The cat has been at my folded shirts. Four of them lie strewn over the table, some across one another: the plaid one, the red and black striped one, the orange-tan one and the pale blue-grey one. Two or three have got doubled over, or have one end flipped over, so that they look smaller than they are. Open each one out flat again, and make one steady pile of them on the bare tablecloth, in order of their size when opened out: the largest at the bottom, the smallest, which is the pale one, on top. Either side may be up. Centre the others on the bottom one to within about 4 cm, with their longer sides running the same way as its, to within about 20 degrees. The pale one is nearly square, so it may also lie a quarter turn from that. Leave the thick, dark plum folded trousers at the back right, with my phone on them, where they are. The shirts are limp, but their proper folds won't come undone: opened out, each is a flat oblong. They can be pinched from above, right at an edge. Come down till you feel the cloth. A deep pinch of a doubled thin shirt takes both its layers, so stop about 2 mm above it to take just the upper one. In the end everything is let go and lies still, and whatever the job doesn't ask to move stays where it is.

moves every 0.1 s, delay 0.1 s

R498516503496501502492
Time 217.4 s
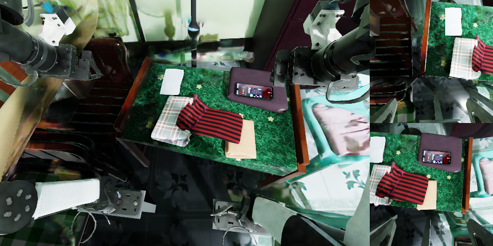C561 R558579316504587550599502490095 L428582329506589546599499489095

R496532506492503505492
R494555510486505508483
R492567514483507510487
R492573516481508510481
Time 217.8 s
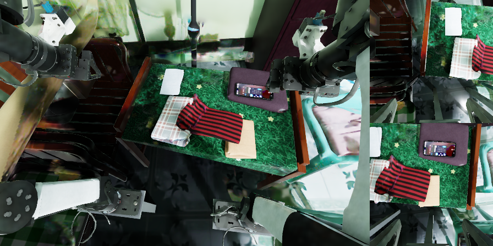C561 R556594317499593537599507487075 L428582329506589546599499489095

R492572517482509510487
R492571517483510510480
R492572517483510510487
R490570517485509510484
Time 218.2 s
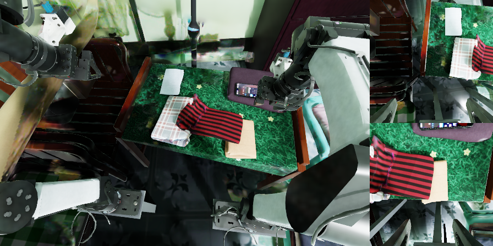C561 R554618322491598516597512477050 L428582329506589546599499489095

R488570516487508510490
R488566514492506507495
R488563514496504505500
R489556514499503503500
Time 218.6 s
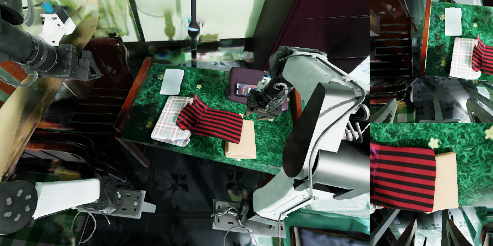C561 R552638326486599504594515470040 L428582329506589546599499489095

R490552515501502502500
R492538512
R494527508
R495514505
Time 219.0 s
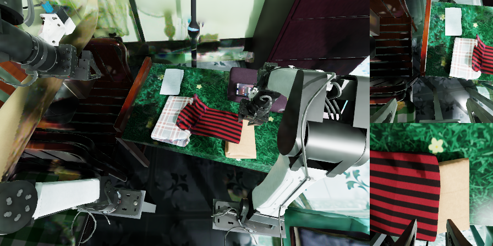C561 R550654330485599504594515469040 L428582329506589546599499489095

R496508500
R495506496
R495506493497500502500
R494506491496500503500
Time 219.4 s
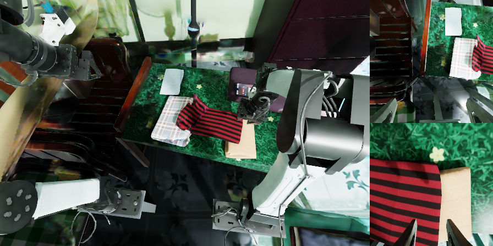C561 R550655332486599508594516469040 L428582329506589546599499489095

R494506491496500503500
R495505492496500502500
R496503494497500501500
R498501496
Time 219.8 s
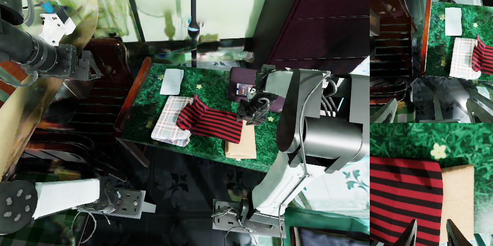C561 R549656331484599506593517468040 L428582329506589546599499489095

R499500497
R500500497
hold
hold
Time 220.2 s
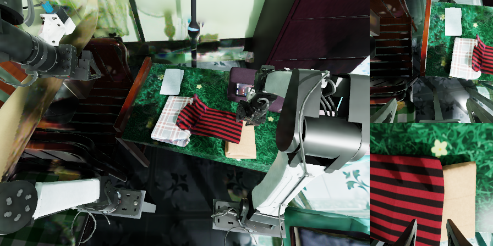C561 R548656330484599505593517468040 L428582329506589546599499489095

hold
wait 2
R503509499
R506518498
R507525499
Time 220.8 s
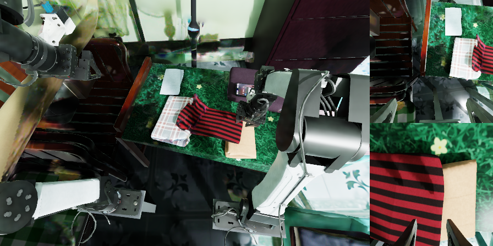C561 R548658329483599503593517468040 L428582329506589546599499489095

R507526503
R507519507504500500500
R506513509505499499500
R505508509505499499490
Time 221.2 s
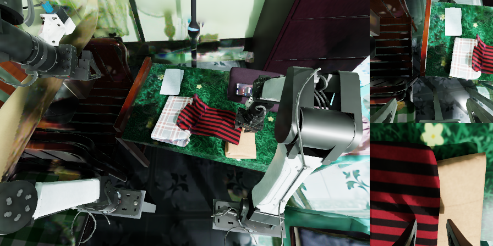C561 R549665327483599501593516466040 L428582329506589546599499489095

R504507508504498499490
R504506506503498499487
R503504505502498499492
R503503504502499499491
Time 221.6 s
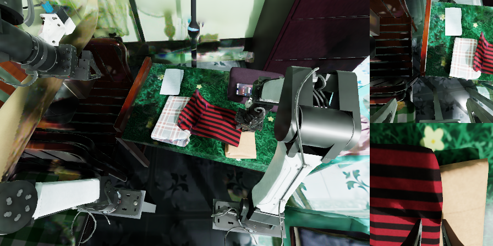C561 R549666328483598503593517467025 L428582329506589546599499489095

R504503503502499499494
R503503503502499499491
R503503503501499500494
R502502503501498500493
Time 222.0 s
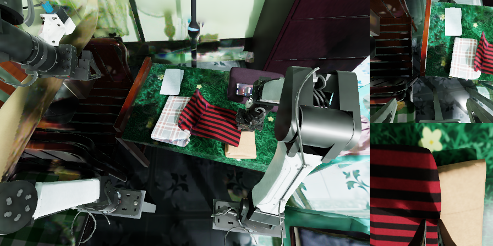C561 R549667328483599503593517467015 L428582329506589546599499489095

R501502503
R501501503501499500495
R500501503
R500501503501500500490
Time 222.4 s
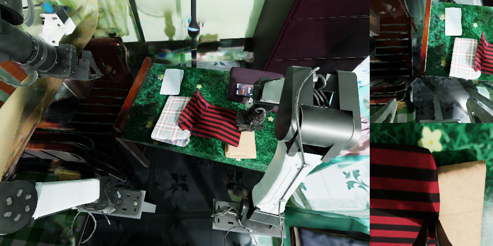C561 R550667328483599503593517468010 L428582329506589546599499489095

R500501503501501500490
R500501503501501500491
R500500503
R500500503
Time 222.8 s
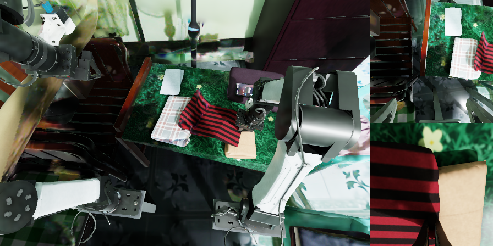C561 R550667328483599503594517469009 L428582329506589546599499489095

R500500503
R500500503
R500500503
R500500503
R501500502
R508493499 L503503501500500501500
R515485495 L506506502500500502500
R528481490 L518520505501500508491
R539478485 L529533508501499513491
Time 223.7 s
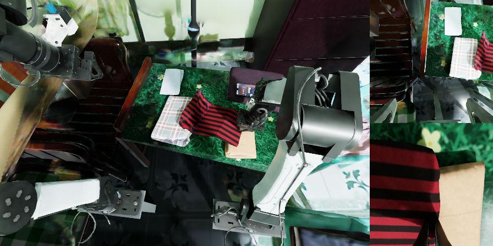C561 R552667328481598504593520467009 L430584329505589545599501487091

R547480482 L539544512503498518484
R549481482501497497492 L540546518506495521488
R548487482501496497492 L539547523509493523483
R548493481501495497492 L539548527510491524489
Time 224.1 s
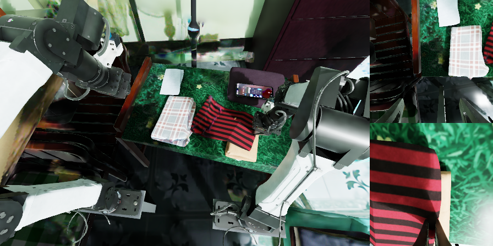C561 R566666323481598505591519465009 L446600330495590542596517477073

R547502480500495498492 L539550529511490525484
R545510479498495498492 L539551528511491525489
R541513480497495499492 L540549526512492525483
R538512482498495498492 L540548524512493525488
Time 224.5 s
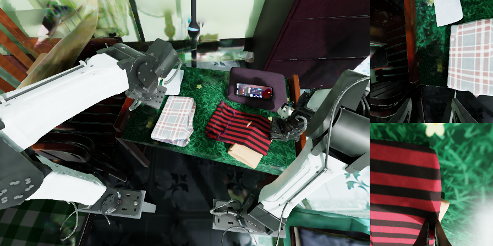C561 R582669318480598507591522465009 L466622336469584545587544477050

R530507486498496497492 L542546524512494524483
R523507485497497496492 L544542525513495523489
R516506487496498495492 L543540523512496521487
R513505488495498495492 L540539519510497520492
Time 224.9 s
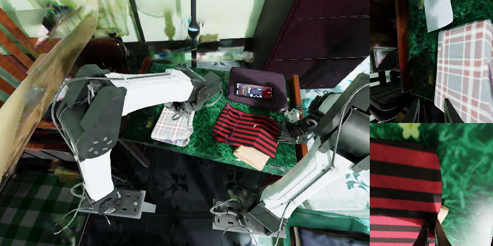C561 R586670317478597510592524468009 L481639343453573549576562480032

R512505488494499495492 L533535514507497516500
R512505488494499495492 L527532511505497512500
R512505488495499495492 L514520506503498509500
R512505488495499495492 L505511503502498508500
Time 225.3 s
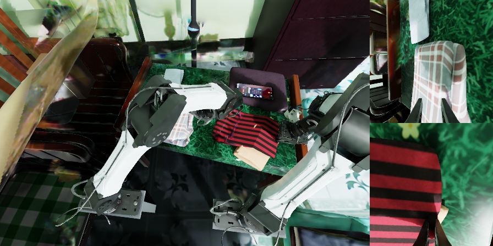C561 R587670317477597510592524468009 L498656349446566553571569486027

R512505488495499495492 L496502499501499509500
R512505488495499495492 L494498498501499508500
R512505488495499495492 L491498497501500508500
R512505488494499495492 L490498496500500508500
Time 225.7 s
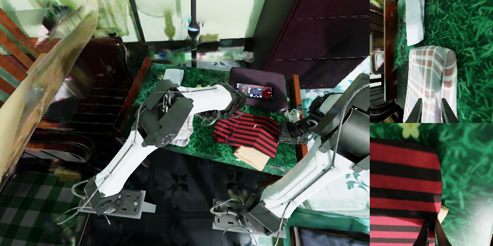C561 R587670317477597510592525469009 L499657349445565552571570487027

R512505488494499495492 L491499497500500508500
R512504488494499495492 L491499497500500508500
R512504488495500494492 L492499497500501507500
R512504488495500494492 L495499498500501505500
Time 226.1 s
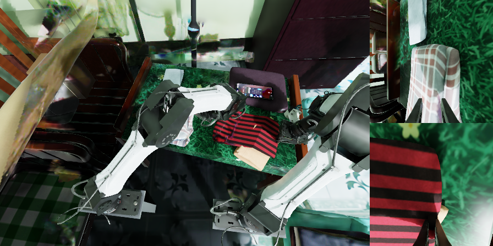C561 R587670317477597509592525469009 L498656349442563552567573487027

R512505488495500494492 L497499499500500503500
R512505488495500494492 L497500499
R512504488495500494492
R512504488495500494492
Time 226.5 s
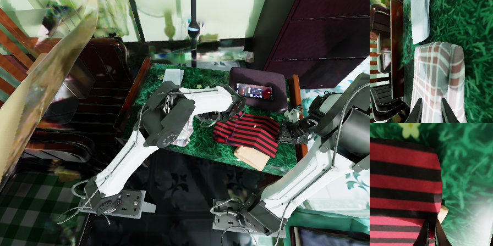C561 R587670317477597509592525469009 L497656348441561553565575487027

R512505488495500494492
R512504488495500494492
R512504488495500494514 L498510502498500499500
R513504488495500494506 L494519504496501500500
R514503487495500494515 L492529504495501500500
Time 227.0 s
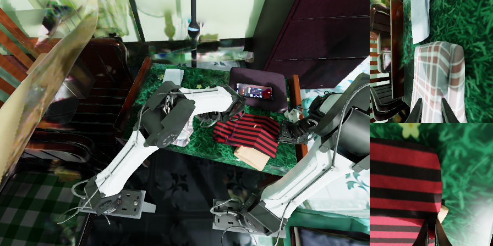C561 R587670317477597509592525469017 L497657349441561553565575487027

R514502487495499494507 L490536503493501501500
R516492487495499495513 L492533503494500500500
R515483487495499495507 L494527503495500499500
R516468488495499496506 L495521501496499498500
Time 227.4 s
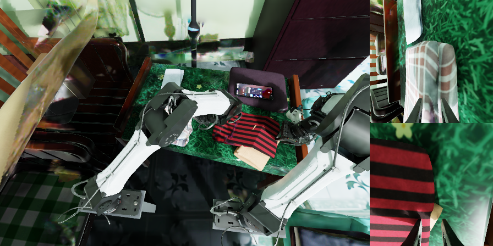C561 R589670316479597509592522468031 L496663350441561553564575484027

R514454489496499497500 L492520499495499499500
R511453491497499497500 L490519499495499500492
R506456491498499497500 L489518499495498500492
R500468491 L488517499495498500490
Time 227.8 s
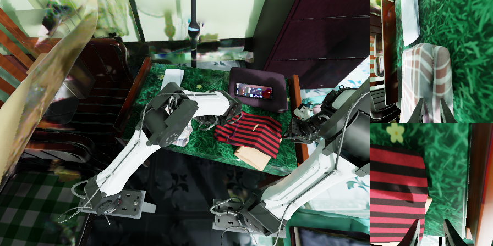C561 R594663316482598507593519468033 L497664350442561554564575484021

R498477491 L487516499494498500494
R499482492 L487515498494498500493
R500482494 L489514498494499500500
R501482496 L489514497495498500500
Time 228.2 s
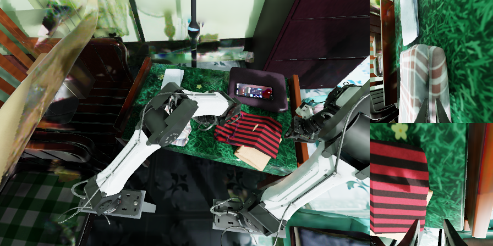C561 R593660314482598505593519468033 L496665350442561554564575484009

R501482496 L490513497495498500500
R502484497 L490513497495498499491
R502488498 L490513497494498499491
R501495499 L491512497494498499493
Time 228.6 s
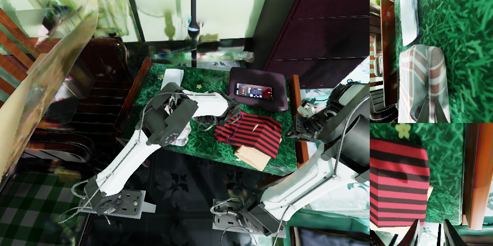C561 R594657314483598505593518468033 L495666350442560554564576484008

L492512497494498499493
R499502500 L492512497494498498493
L492512497494498498493
R500502501 L493512497494498498493
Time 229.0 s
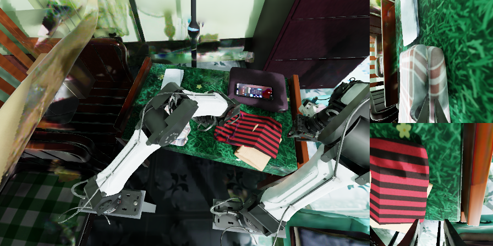C561 R594655313483598504593517468033 L495666351441560555563576484008

L493511497494497498493
L493511496494497498493
L493511497494497498493
L493511497494497498493
L493511497494497498493
L493511496494497498493
L493511497494497498493
L493511497494497498493
L493511496494497498493
L493511496494497498493
L493511497494497498493
L493511496494497498493
L493511496494497498493
L493511497494497498493
L493511497494497498493
L493511496494497498493
L497505497494497498493
L501499498494497498493
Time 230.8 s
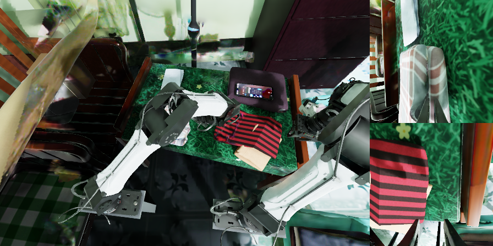C561 R594656314483599505593517468033 L495666351441560554563576484008

L509494498494497498493
L516489498496498498493
L525489495497499498493
L529490493497499498493
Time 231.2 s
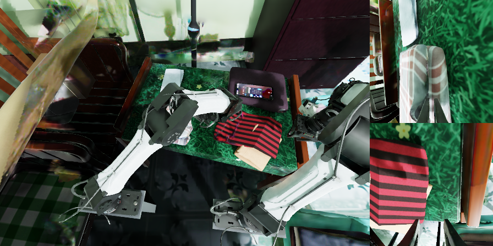C561 R594656314483599505593517468033 L498664352441563551565574484008

L531493490496500496493
L529495487495501494493
L520496487495500494493
L515497490495500494493
